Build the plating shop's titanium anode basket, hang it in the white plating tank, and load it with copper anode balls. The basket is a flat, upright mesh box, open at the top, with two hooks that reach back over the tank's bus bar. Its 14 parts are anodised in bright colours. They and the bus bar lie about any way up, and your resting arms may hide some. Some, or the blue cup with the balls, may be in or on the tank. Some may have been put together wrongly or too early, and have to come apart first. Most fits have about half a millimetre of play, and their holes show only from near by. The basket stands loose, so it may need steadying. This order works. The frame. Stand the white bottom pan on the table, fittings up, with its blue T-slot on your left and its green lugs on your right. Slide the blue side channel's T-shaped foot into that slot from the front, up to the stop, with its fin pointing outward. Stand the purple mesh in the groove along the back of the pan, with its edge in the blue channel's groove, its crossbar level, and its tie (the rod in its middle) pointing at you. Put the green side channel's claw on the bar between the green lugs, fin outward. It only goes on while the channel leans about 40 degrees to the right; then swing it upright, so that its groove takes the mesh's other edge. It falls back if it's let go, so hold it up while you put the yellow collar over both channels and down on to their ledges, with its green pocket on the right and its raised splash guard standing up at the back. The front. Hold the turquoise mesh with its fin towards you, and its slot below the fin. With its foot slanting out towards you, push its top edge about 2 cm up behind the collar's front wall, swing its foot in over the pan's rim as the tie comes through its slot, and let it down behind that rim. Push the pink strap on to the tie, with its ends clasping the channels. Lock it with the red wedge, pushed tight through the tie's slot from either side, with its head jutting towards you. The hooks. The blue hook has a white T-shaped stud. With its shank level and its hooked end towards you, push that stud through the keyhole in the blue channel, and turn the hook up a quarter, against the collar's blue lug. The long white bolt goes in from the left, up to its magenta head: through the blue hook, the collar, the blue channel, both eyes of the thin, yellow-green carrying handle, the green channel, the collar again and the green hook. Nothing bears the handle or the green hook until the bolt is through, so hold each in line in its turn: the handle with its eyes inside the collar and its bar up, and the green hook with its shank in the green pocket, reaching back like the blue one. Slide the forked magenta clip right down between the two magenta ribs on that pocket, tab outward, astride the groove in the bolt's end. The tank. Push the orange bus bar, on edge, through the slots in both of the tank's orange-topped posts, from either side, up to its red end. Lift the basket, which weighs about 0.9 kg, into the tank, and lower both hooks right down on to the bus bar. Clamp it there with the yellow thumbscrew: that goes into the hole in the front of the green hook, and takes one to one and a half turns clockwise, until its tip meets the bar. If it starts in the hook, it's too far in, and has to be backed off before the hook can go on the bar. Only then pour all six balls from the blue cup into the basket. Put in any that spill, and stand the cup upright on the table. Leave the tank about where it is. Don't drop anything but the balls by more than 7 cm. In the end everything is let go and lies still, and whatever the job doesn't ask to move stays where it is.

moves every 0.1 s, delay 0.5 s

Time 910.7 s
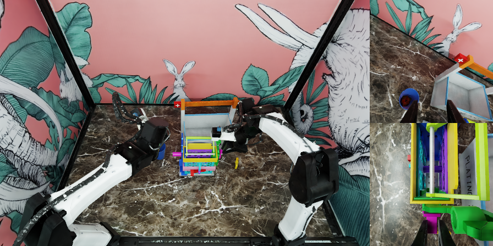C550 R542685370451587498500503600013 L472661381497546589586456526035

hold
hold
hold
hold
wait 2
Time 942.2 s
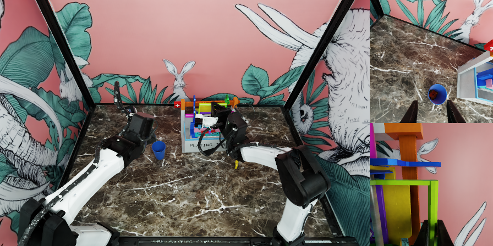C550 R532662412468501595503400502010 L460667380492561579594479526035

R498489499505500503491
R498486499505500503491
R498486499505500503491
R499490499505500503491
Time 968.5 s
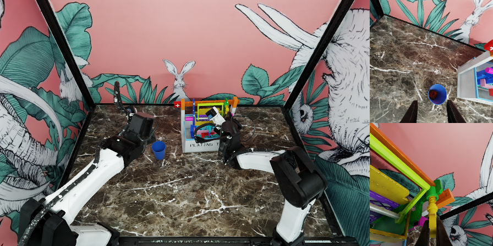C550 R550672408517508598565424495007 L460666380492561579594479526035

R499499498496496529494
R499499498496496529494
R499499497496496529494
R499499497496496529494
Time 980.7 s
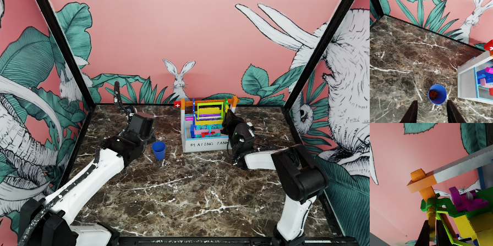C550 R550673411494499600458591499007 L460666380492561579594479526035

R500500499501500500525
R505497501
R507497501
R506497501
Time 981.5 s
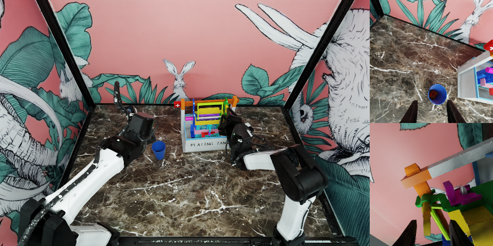C550 R548675411492500600459591497042 L460666380492561579594479526035

R502498500508505424500
R502498500509506421500
R502499501508506420500
R502500501508506420500
R502501501508506420500
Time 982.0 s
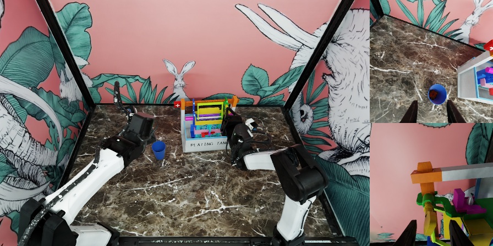C550 R549674411493499600497600501042 L460666380492561579594479526035

R502501501508506419500
R502502501508506419500
R502503501508506419500
R502503501508506420500
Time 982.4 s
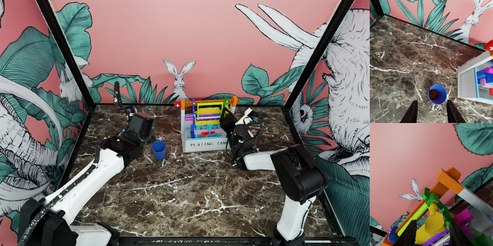C550 R549673411493496600566574508042 L460666380492561579594479526035

R501504501508506420500
R501504502508506421500
R501505502508506421500
R501505502505504443500
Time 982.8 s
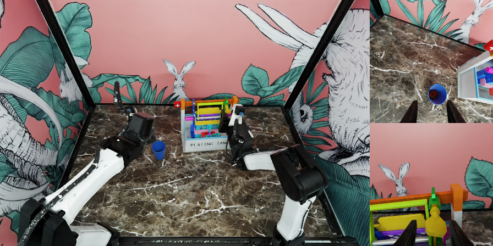C550 R550672411492495599600505509042 L460666380492561579594479526035

R502506502503503465500
R502507502501501483460
R502507502500501493460
R501506502500500497480
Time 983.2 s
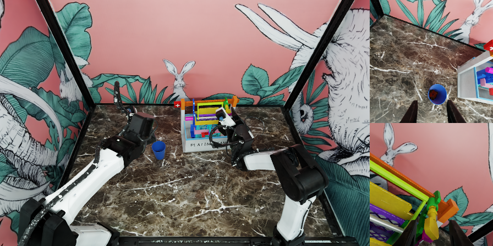C550 R549670410490494599573432503042 L460666380492561579594479526035

R502503502500501500494
R502503502500501501494
R502503502500501502494
R502503502
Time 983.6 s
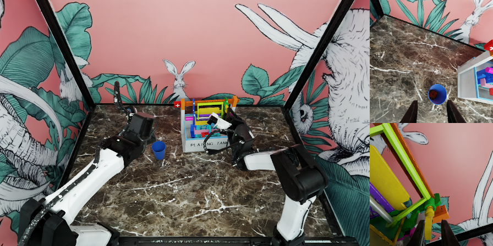C550 R549671410489494599542409499014 L460666380492561579594479526035

R501503502
R502503502
R502503502
R502502502
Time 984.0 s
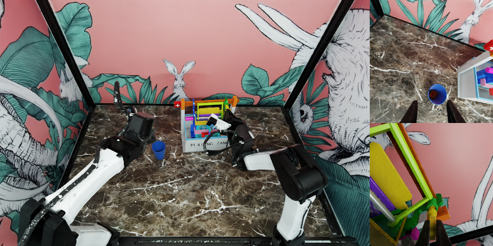C550 R549671410489494599540408499007 L460666380492561579594479526035

R502502502
R502502502
R501503502
R501502502497499515494
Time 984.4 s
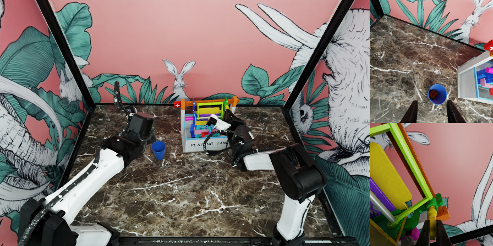C550 R549671410489493599540408498007 L460666380492561579594479526035

R502502502496499528494
R501502502495498539494
R501503502495497544494
R501503502494497546494
R501504502494497548494
R500504502493497549494
R500504502493497550494
R500505502493497549494
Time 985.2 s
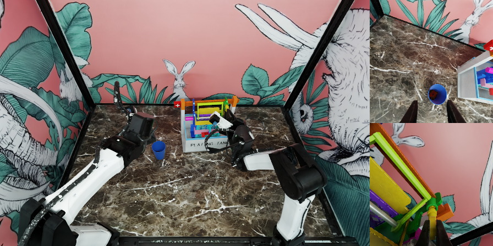C550 R549671410489493599561421501007 L460666380492561579594479526035

R499505502493497549494
R499505502493497550494
R498506502492497550494
R498506502492496549494
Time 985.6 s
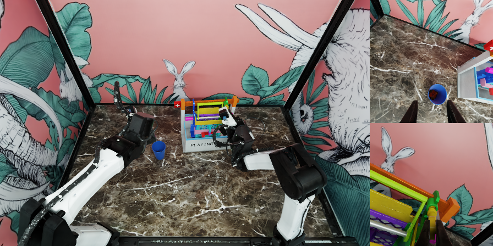C550 R550671411490492599589455505007 L460666380492561579594479526035

R497506502492496550494
R500500500500500500494
R500500500500500500494
R499500500500500496494
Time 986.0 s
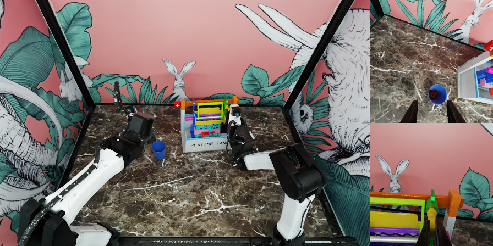C550 R551671411492491599600500508007 L460666380492561579594479526035

hold
hold
R499501500499499503494
R499501500499499507494
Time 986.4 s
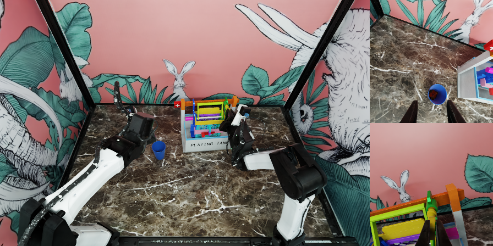C550 R551671411494491599595529509007 L460666380492561579594479526035

R499501500499499511494
R499501500499498513494
R499501500499498515494
R499501500499498517494
R499500500499498518494
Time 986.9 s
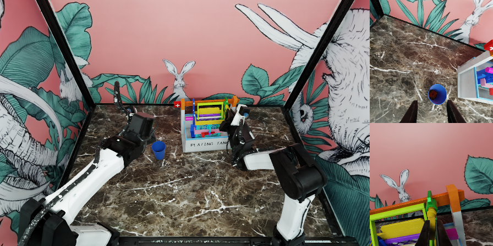C550 R551671411494491599596528509007 L460666380492561579594479526035

R498500500499498518494
R498500500499497518494
R500500500500500500494
R500500500500500500494
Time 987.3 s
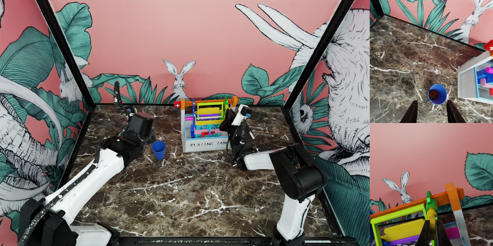C550 R551671411494491599593536509007 L460666380492561579594479526035

hold
hold
hold
R500500500500500500524
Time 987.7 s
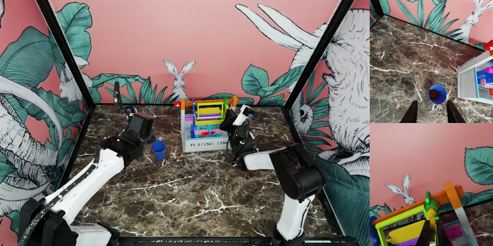C550 R551671411495491599588546509007 L460666380492561579594479526035

R500500500500500500524
R499501500500500500518
hold
hold
hold
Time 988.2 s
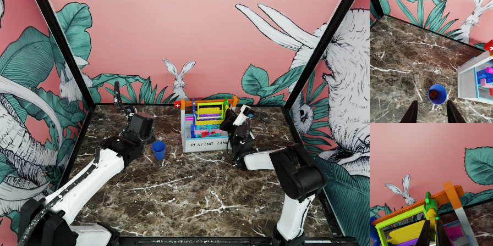C550 R552671411495491599588546509009 L460666380492561579594479526035

R499498499
hold
hold
hold
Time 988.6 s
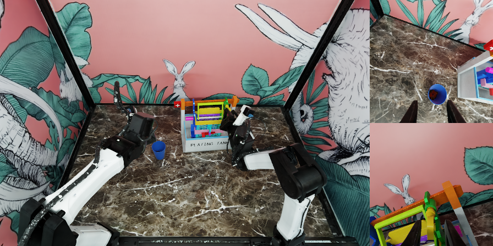C550 R552672411495491599589546509029 L460666380492561579594479526035

R501500489 L504493506501507502500
R501501478 L508486512503515504500
R491503471500498498500 L512479517504522505500
R478496468501496497500 L515472522506525505500
R466490477503495496500 L518473521507525505500
R460491484503494493500 L519477519506524505500
R459495491503495492500 L518480516506523505500
R471496496502497493500 L514483513505517503500
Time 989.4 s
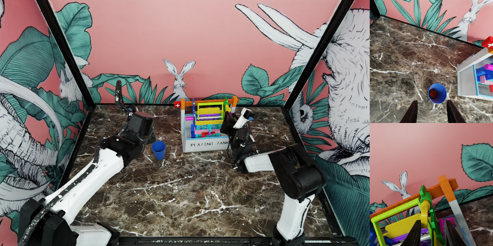C550 R552676408495494600589545507029 L461666381496561579596481520035

R469499498502497493512 L513481512505516503500
R466503496501496491512 L513480513506517503500
R458506494501494490507 L513479515506518503500
R466504495501495492500 L511483512505515502500
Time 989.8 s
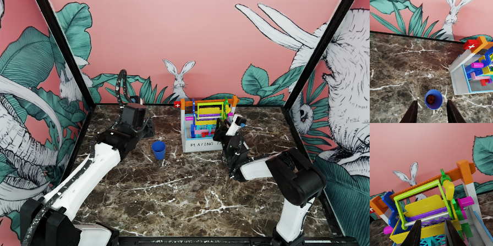C550 R541676401488494599590542514030 L464660386510559580599485499035

R467505494501496492520 L512483511505516503500
R466506493501496491520 L512483511505517503500
R458507490501495490511 L512481513505518503500
R466506491500495492500 L510485510504515503500
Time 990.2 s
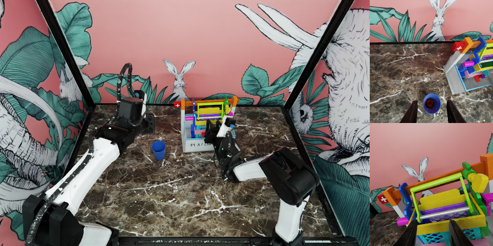C550 R531677399482494598591536519041 L467656389519557580598488485035

R467507490500496491523 L511486508504516503500
R467509489500496490523 L512486508503517504500
R460512487500495489512 L512484510504518504500
R467512488500495490500 L510487508503515503500
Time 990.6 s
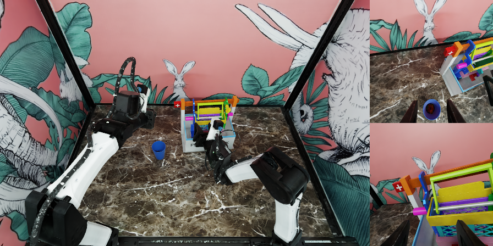C550 R520679396476495597592529525061 L469652393529555579595491472035

R469516488500496490508 L510489506503516503500
R470518488500497490508 L510488507503517503500
R464521485501496490500 L511485510504519504500
R471516487501496492500 L509488507503515503500
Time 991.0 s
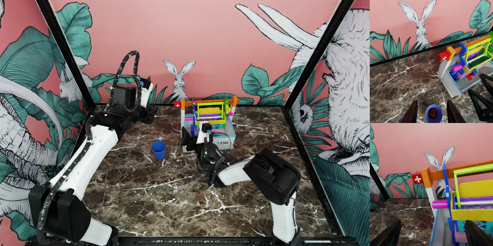C550 R509680393470495595592524531084 L471649396537554576591495460035

R475520488501496493500 L511489505503516503500
R479522490502497494500 L511489505503518503500
R476526488503497495500 L511486508503519503500
R474530483503496495500 L511485509504521504500
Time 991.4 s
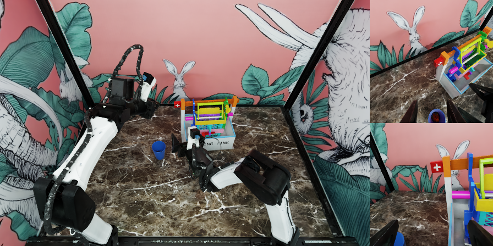C550 R499685388464497593592516536091 L473645399545553572586499448035

R475527482503496496500 L512488507503522504500
R480520486503497497500 L512490504502521503500
R484513489504498498500 L509497499500516502500
R488509491504498499500 L507502494499511501500
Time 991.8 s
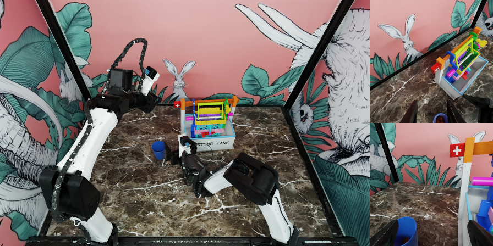C550 R492693384460500592591510540091 L475641402552552568578503437035

R490508492503499499500 L505503492499507500500
R491507493503499499500 L504501495499505499500
R491505494 L503500497500504499500
R492504494502499499500 L503500497500504499500
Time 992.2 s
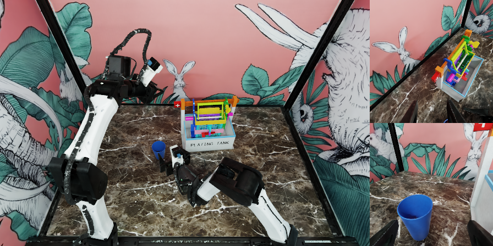C550 R485704379456503590590504544091 L478636407561551561567509426035

R492505494 L502499498500503499500
R493505495502499499500
R493507495502498498500
R494506495
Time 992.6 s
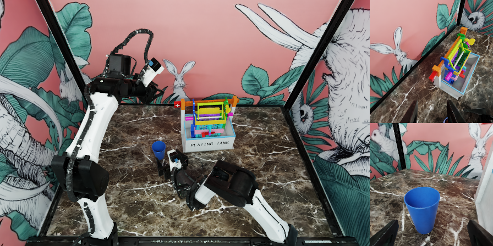C550 R483708376454502589589502546091 L479636406563553557563509423035

R494502496
R494500497
R494499497
R495500498
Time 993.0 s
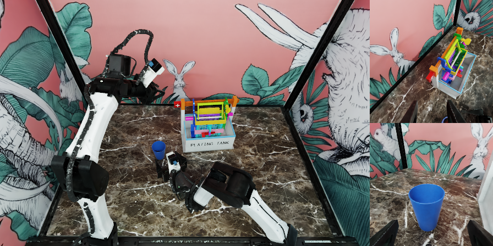C550 R481710375454501589589501546091 L479636405565552555561509421035

R495500498
R495500498
R497501498
R498501499
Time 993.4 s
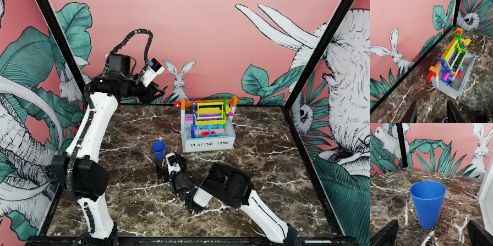C550 R481711375453501588588500547091 L479636405565552555560509421035

hold
hold
hold
R494499511
R490498519500500501500
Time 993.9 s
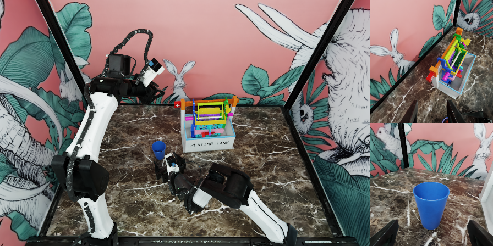C550 R480710374453500588588500547091 L479636405565552555560509421035

R488499524
R492504523
R496509521497501497500
R497511517497500496500
R497510514497500496500
R499509510497500497500
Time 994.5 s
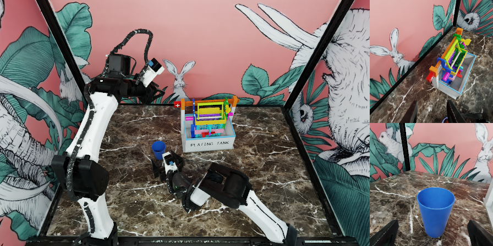C550 R477708376452497588588501548091 L479636405565552555560509421035

R499508510498500497500
R499508510498500497500
R499508512498501497500
R499508513498501497500
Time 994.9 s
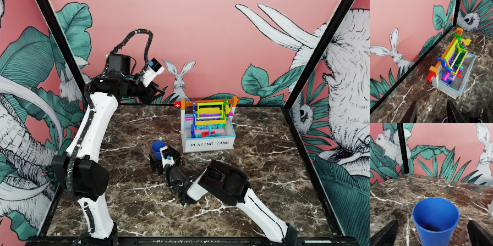C550 R474708382453496588588502548091 L479636405565552555560509421035

R500507510498501497500
R502507508498501497500
R503507505497501497500
R503507505498501498500
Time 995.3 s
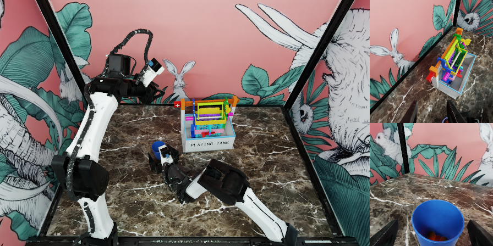C550 R473708384452497588588502548091 L479636405565552555560509421035

R503506505
R503505505
R503505504
R502503503
